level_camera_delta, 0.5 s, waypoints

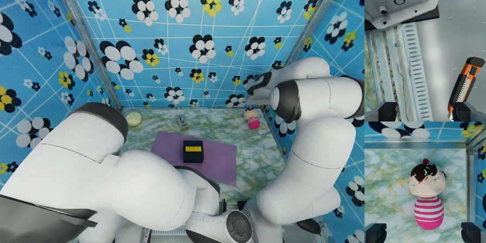R 499 708 701, 0 100 0, 100 0 0, 78. L 140 751 33, -1 100 -1, -17 -1 -98, 56. Camera 881, -1 77 63, 100 1 0

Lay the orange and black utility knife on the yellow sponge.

R500500500500500500501 L474498454500509499499
